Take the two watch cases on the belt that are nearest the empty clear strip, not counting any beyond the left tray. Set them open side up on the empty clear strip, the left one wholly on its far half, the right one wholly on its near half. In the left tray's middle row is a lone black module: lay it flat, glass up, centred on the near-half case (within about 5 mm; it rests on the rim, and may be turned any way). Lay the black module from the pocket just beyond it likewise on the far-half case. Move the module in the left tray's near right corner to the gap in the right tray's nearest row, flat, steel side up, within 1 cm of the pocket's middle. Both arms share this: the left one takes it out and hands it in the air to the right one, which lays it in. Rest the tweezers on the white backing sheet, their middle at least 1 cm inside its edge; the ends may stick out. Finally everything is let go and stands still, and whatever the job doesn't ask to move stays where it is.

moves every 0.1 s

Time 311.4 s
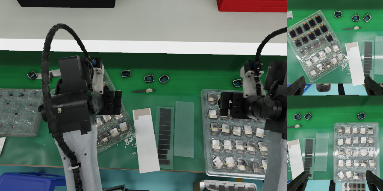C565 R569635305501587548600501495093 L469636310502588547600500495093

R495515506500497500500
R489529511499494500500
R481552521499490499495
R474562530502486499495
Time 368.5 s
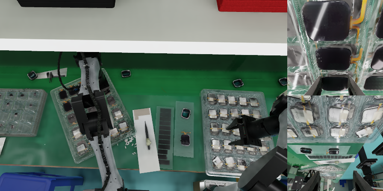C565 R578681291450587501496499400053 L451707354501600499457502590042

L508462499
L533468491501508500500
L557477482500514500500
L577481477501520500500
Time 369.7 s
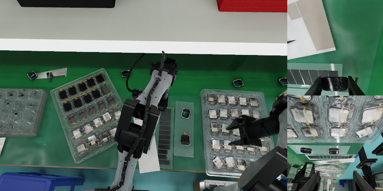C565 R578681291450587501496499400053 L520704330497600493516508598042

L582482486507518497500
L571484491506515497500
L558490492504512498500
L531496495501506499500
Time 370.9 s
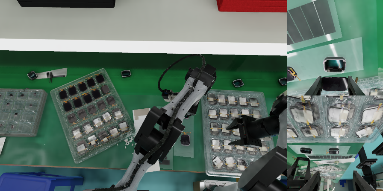C565 R578681291450587501496499400053 L546699325500600499535501594042

L499501499
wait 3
L497509500
L494518501
L494521501
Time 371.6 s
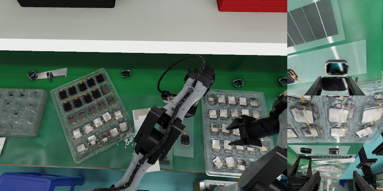C565 R578681291450587501496499400053 L544702324499600497535503594042

L496520503
L501513505
L502511504
L502509503
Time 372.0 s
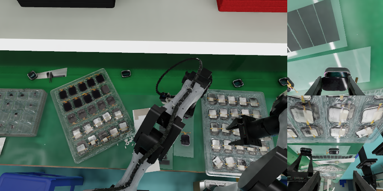C565 R578681291450587501496499400053 L544705325499600498534502594042

L501507502
L500506501
L500505501
L500505500
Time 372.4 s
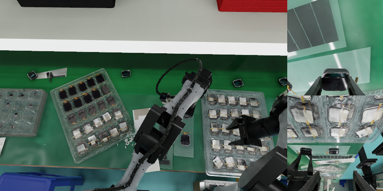C565 R578681291450587501496499400053 L544706325500600498534502594042

L500504500
L500504500
L500502501
hold
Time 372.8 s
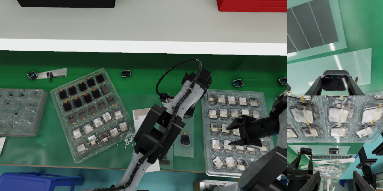C565 R578681291450587501496499400053 L544707325500600499534501594042

hold
hold
hold
L499500500500500500514
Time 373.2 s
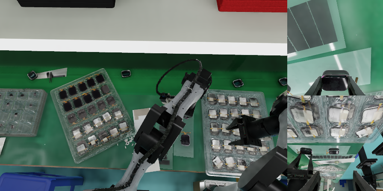C565 R578681291450587501496499400053 L544707325500600499535501594042

L499500500500499500507
L499488499
L499475500
L487469497500496499500
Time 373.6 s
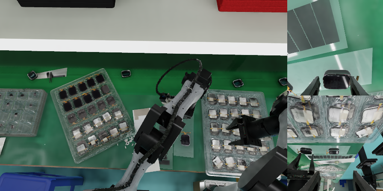C565 R578681291450587501496499400053 L544706325499600498535502594049

L477464495501493497500
L450474486501485494500
L431480481502480490500
L423486480504477488500
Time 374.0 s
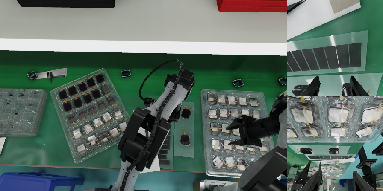C565 R578681291450587501496499400053 L524703318500600493521506597049

L427489488507476486500
L443490494508479486500
L454490496508482486500
L461489498508485487500
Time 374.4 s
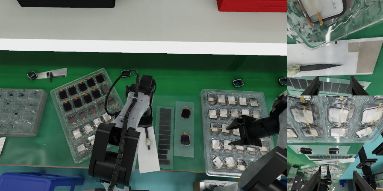C565 R578681291450587501496499400053 L502704314508600496498504600049

L461489496507486488500
L459488494507486489500
L458488493506487489500
L461488493506488490500
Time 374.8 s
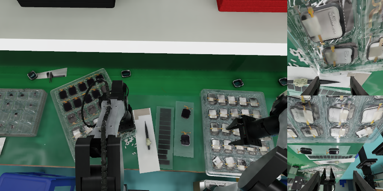C565 R578681291450587501496499400053 L483703310518598501476504597049

L465488494506490491500
L482489497506495493500
L496489501506500495500
L505489503505502496500
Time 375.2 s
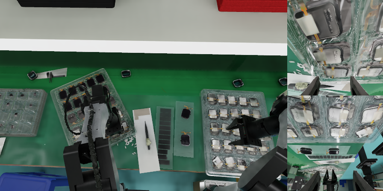C565 R578681291450587501496499400053 L474703308522597503468504595049

L507489504505502497500
L507489504505501498500
L506489504504501498500
L505491503504501498500
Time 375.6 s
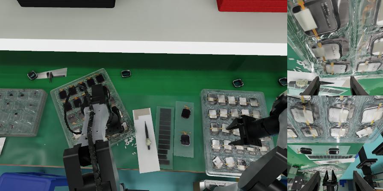C565 R578681291450587501496499400053 L475702309524597506469502595049

L504494502
L503497501
hold
hold
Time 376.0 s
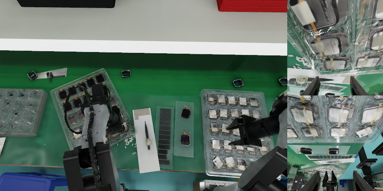C565 R578681291450587501496499400053 L476701309525597507470501595049

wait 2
L499505500
L500509500
L500514500
L500518500
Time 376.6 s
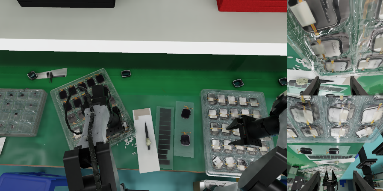C565 R578681291450587501496499400053 L476702309525597507470500595049

L500515501
L500512502
L499509502
L499509501
